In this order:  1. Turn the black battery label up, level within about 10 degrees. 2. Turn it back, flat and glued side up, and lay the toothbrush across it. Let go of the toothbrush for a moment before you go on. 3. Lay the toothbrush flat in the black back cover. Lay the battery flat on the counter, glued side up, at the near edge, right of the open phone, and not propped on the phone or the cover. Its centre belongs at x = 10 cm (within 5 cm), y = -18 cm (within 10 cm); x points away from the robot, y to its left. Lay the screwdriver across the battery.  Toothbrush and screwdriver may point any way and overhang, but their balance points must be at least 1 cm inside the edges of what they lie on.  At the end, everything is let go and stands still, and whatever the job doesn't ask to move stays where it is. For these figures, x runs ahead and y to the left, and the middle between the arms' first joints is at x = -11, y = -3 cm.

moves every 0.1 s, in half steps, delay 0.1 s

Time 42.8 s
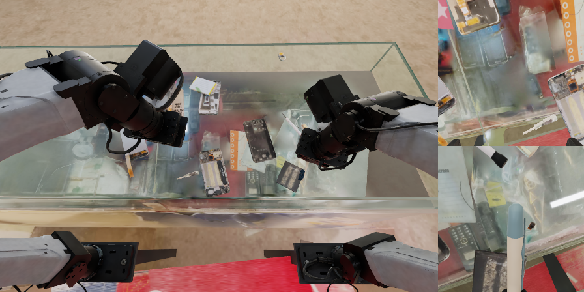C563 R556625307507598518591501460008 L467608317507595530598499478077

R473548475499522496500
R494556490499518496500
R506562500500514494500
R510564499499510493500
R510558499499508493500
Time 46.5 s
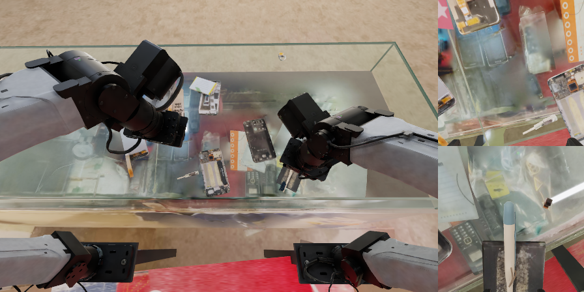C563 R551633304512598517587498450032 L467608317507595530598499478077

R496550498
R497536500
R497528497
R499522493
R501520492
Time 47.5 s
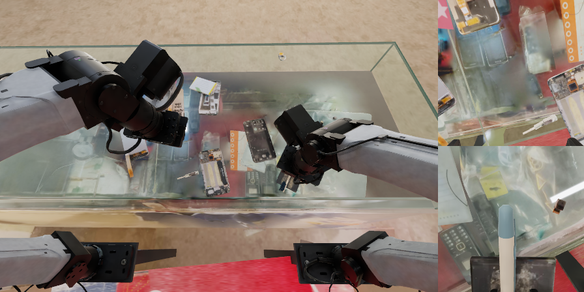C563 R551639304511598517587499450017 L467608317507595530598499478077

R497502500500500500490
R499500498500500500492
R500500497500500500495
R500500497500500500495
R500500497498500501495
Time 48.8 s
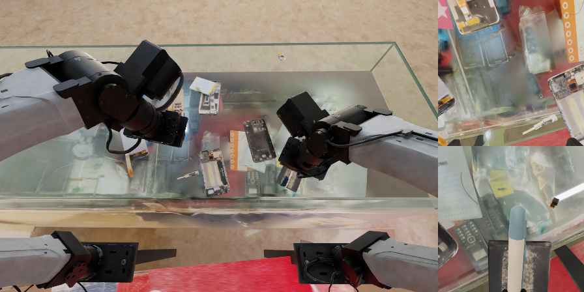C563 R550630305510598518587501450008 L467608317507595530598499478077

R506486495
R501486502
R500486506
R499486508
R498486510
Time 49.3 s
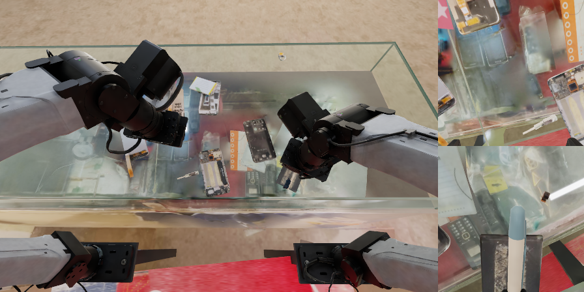C563 R551630303511598515587498451008 L467608317507595530598499478077

R499490508
R501494504
hold
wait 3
R483500523502484499500
R466500546502468499500
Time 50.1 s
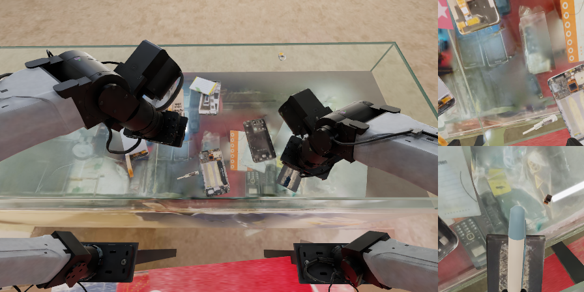C563 R550628304510598517587499451008 L467608317507595530598499478077

R451502566499454498500
R445508574499446498500
R441512572499442498500
R440512571500440500500
R440512571498440501500
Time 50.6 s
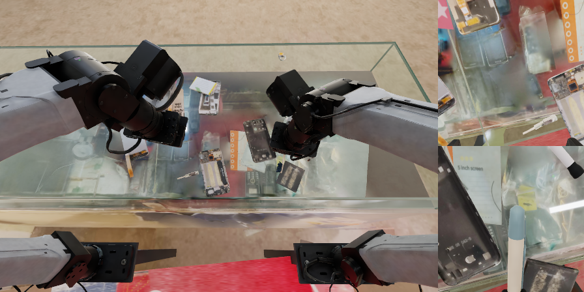C563 R543627316507598519597499474008 L467608317507595530598499478077

R438512572498438501500
R440524568498440501500
R443538565497442500500
R459560541497458500500
R474576522497472500500
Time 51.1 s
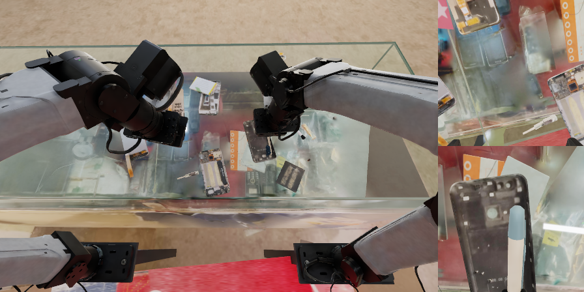C563 R532629330500598520600499507008 L467608317507595530598499478077

R485570507498484501500
R490564501498490501500
R492550497498494501500
R493538498
R493530495
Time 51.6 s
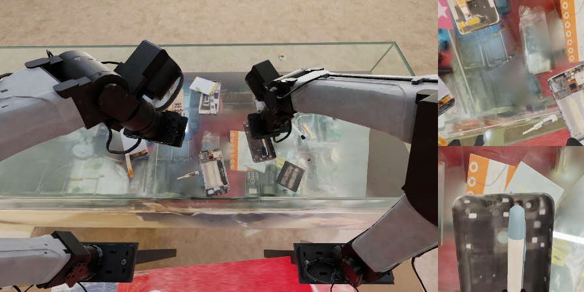C563 R531636333498598520599499515008 L467608317507595530598499478077

R495528494
R495530491494496500521
R496530490494496500521
R498526489494498500513
R498518491
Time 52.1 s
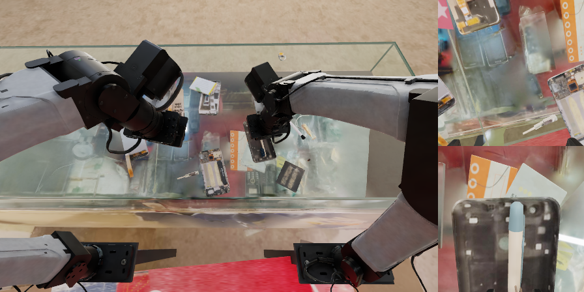C563 R530639332498598519599499516028 L467608317507595530598499478077

R497506497
hold
R500478500
R500456500
R515426503500496500500
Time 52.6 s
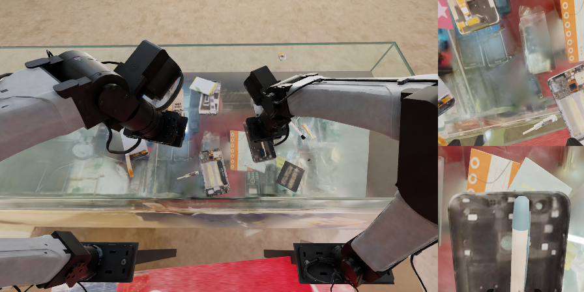C563 R530640331498598518599499517028 L467608317507595530598499478077

R528398508501492502500
R556412510504484502500
R581436511504478502500
R583466504502476499500
R584488499499472498500
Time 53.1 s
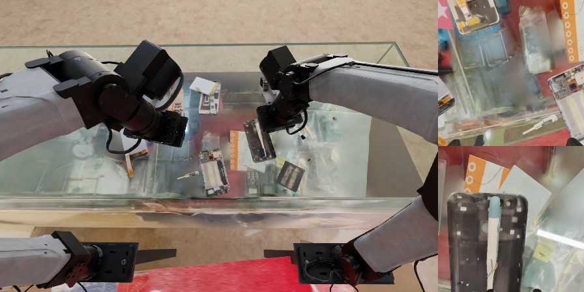C563 R540629335496598519597499524028 L467608317507595530598499478077

R577494494499468498500
R570488498501470502500
R547480502504476502500
R536478505505478503500
R532480504505480503500
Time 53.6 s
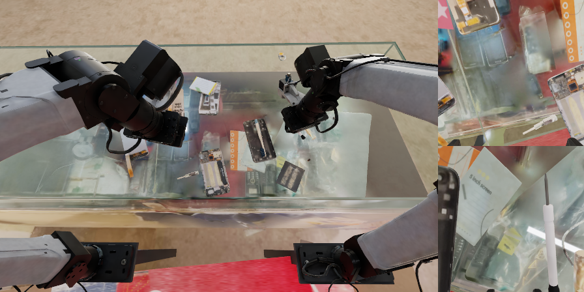C563 R552632334495599515594500535028 L467608317507595530598499478077

R532480504505484503500
R534482502505488503500
R528482502504490502500
R521482500504490502500
R518482503505490503500
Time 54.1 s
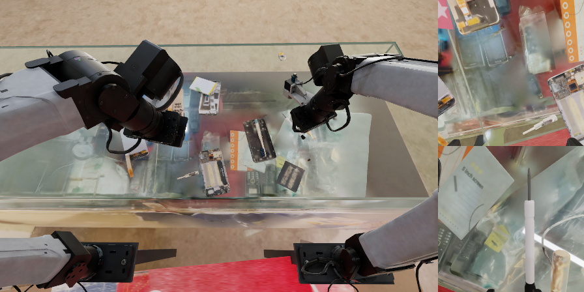C563 R558632335493599515590500544028 L467608317507595530598499478077

R520482501505492503500
R521484503504494502500
R517484501504496502500
R510484499
R506482500
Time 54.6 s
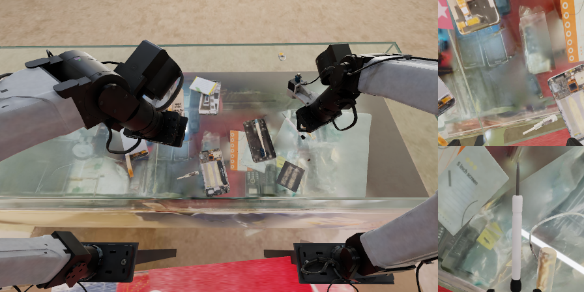C563 R561632335492599515588500548028 L467608317507595530598499478077

R503484500
R503484500
R503484500
R503484500
R503484500
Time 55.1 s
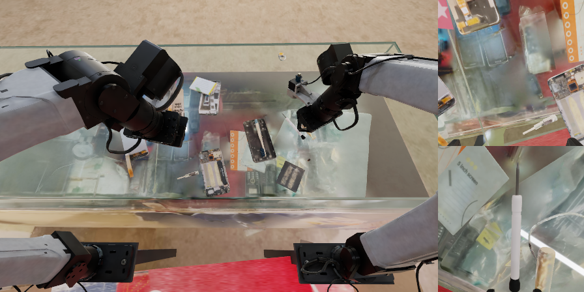C563 R561631336491598515588500548028 L467608317507595530598499478077

R502490499
R500494497
hold
hold
hold
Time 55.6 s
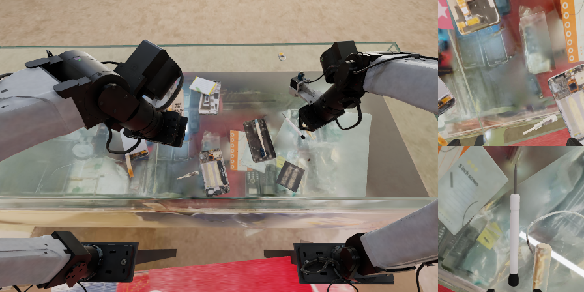C563 R561630335491598516588500548028 L467608317507595530598499478077

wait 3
R491508523
R481518545
R474528565
R468542570497504500500
R472556553
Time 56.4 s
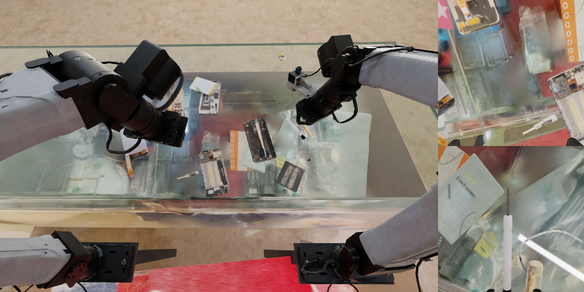C563 R560630342491598518588500548028 L467608317507595530598499478077

R479558542
R488556523
R495550515
R494538511
R495534504
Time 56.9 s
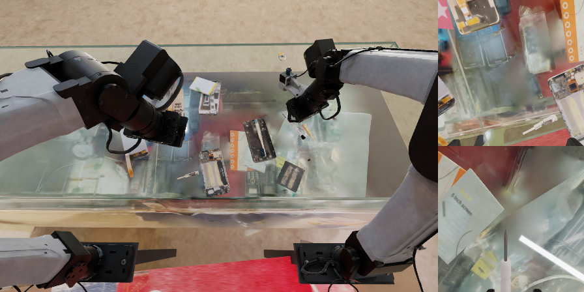C563 R557637347490598517588500547028 L467608317507595530598499478077

R496534498
R496534495496502498500
R498534494493502498494
R496534493493502498494
R498528494493502498488
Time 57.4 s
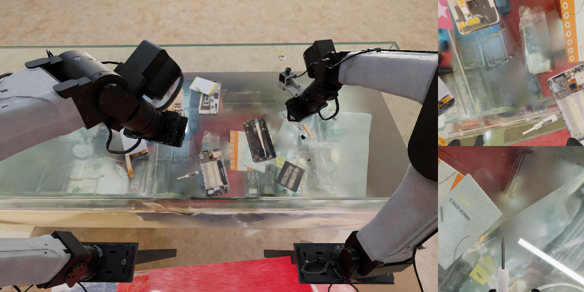C563 R557639348490598518588500547022 L467608317507595530598499478077

R499516496497502497488
R500506500500502497490
R501500502502502499493
R503498503500500500495
R503498500500500500495
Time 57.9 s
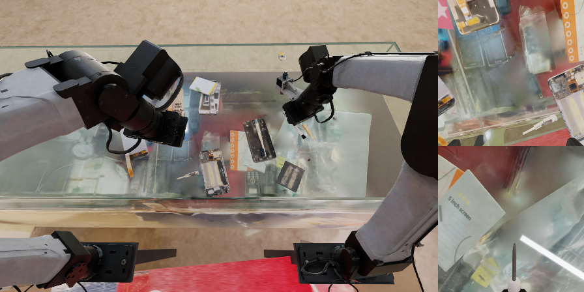C563 R556641347491598516589501546007 L467608317507595530598499478077

R503498500500500500495
R503498500500500500495
R503480500500500500504
R503462500
R501436502
R501410504
R500420506
R501436502
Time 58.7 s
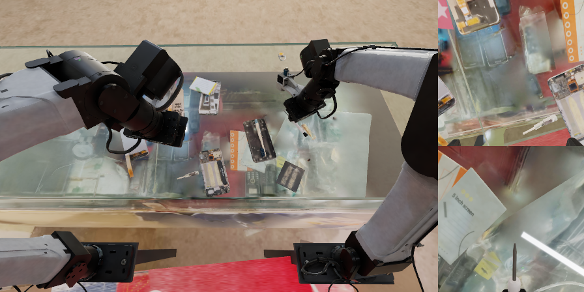C563 R556636348491599514589501546007 L467608317507595530598499478077

R502458496
R502470499
R501470502
R502470506506500500500
R501470507507500502500
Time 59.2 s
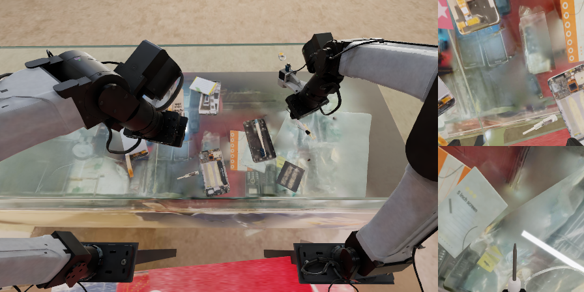C563 R556633346491599513589502546007 L467608317507595530598499478077

R499474508507500502500
R500486506
hold
R500504500
R500506500
